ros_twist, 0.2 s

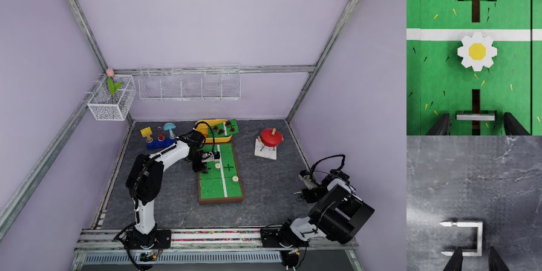R 182 -460 20, 25 6 -97, 19 -98 -1, 24. L 325 44 71, 1 -43 -90, -100 -5 2, 55. Camera -118 54 877, 64 0 -77, -1 -100 -1

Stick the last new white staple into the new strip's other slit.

right_twist: {linear: {x: 0.004, y: 0.002, z: -0.011}, angular: {x: 0.00, y: 0.00, z: 0.00}}
right_gripper: {position: 0.024}
left_twist: {linear: {x: -0.003, y: 0.001, z: 0.051}, angular: {x: -0.01, y: 0.04, z: -0.02}}
left_gripper: {position: 0.056}
